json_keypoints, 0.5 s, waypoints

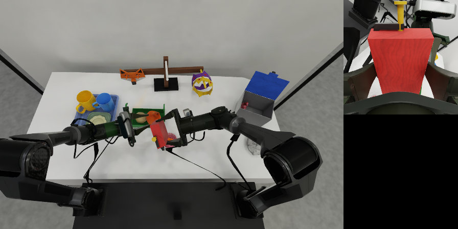R 235 31 246, -11 91 -40, 80 32 51, 85. L 283 102 236, 41 -87 -28, 81 21 54, 38. Camera -4 5 859, 46 -1 -89, 2 -100 2
{"right": {"points": [247.9, -78.5, 293.8, 193.2, 14.0, 218.8, 277.3, 47.5, 272.9]}, "left": {"points": [234.0, 206.1, 269.6, 306.9, 108.2, 251.6, 260.0, 96.0, 220.3]}}

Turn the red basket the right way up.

{"right": {"points": [249.3, -77.2, 292.4, 209.8, 22.4, 229.2, 262.2, 42.7, 262.1]}, "left": {"points": [230.1, 204.7, 268.3, 301.0, 105.5, 249.8, 254.1, 93.9, 219.8]}}
